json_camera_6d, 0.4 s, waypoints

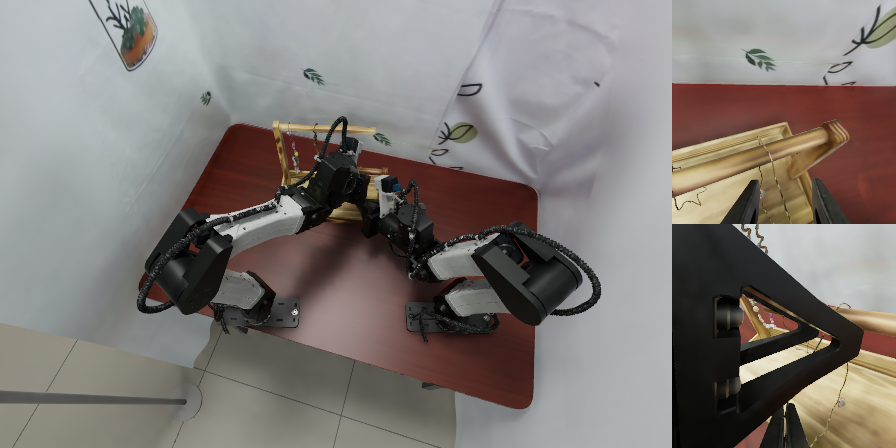R 58 -55 871, -64 -56 53, 76 -35 55, 2. L 61 -114 867, 50 -37 78, 86 27 -43, 34. Camera 862, -1 -46 -89
{"right": {"position": [0.058, -0.055, 0.871], "rotation": [0.123, -0.753, -0.647, 0.759, -0.348, 0.550], "gripper": 0.002}, "left": {"position": [0.061, -0.114, 0.867], "rotation": [0.051, -0.892, -0.450, 0.864, 0.265, -0.427], "gripper": 0.034}}

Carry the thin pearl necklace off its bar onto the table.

{"right": {"position": [0.058, -0.055, 0.871], "rotation": [0.123, -0.753, -0.647, 0.759, -0.348, 0.550], "gripper": 0.000}, "left": {"position": [0.059, -0.111, 0.870], "rotation": [0.055, -0.896, -0.440, 0.865, 0.263, -0.427], "gripper": 0.034}}
